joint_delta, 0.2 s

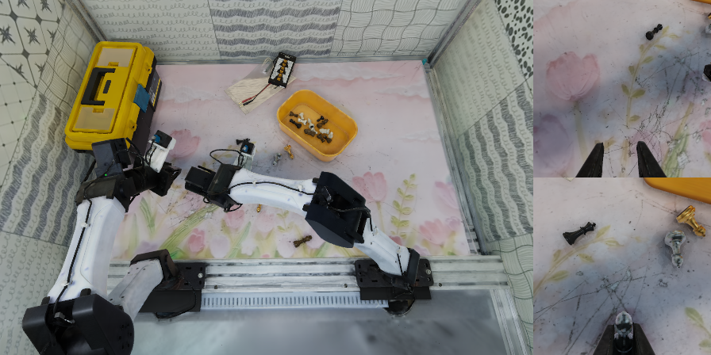R joints 67 136 111 -60 40 86, 278 93 54, 60 -19 -78, -34 -94 -4, 14. L joints 10 60 39 -38 23 34, 267 285 130, 54 -32 -78, -50 -86 1, 27. Camera -36 24 838, 36 1 -93, -1 -100 -2

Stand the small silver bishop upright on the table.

R530543526560672454486 L500500500500500500501
